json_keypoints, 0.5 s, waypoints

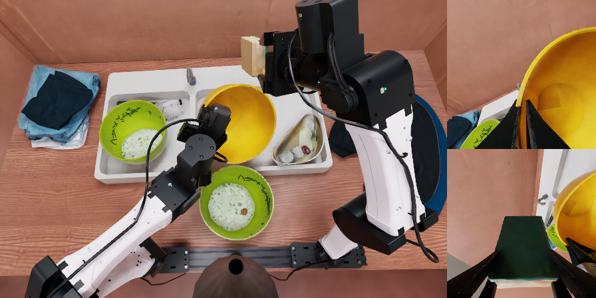R 359 -52 472, 69 43 -58, -64 -1 -77, 55. L 340 75 317, 98 -6 -17, -14 -87 -48, 6. Camera 3 19 887, 38 2 -93, -3 -100 -4
{"right": {"points": [276.6, -103.9, 542.4, 383.3, -52.0, 501.0, 335.4, -52.6, 443.9]}, "left": {"points": [222.2, 83.0, 337.9, 338.4, 64.3, 311.2, 342.0, 86.6, 323.5]}}

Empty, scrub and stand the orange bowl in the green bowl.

{"right": {"points": [314.7, -89.6, 519.2, 395.0, -21.1, 459.6, 371.1, -22.9, 435.2]}, "left": {"points": [212.3, 81.1, 325.6, 330.3, 62.0, 311.1, 332.6, 77.4, 323.6]}}
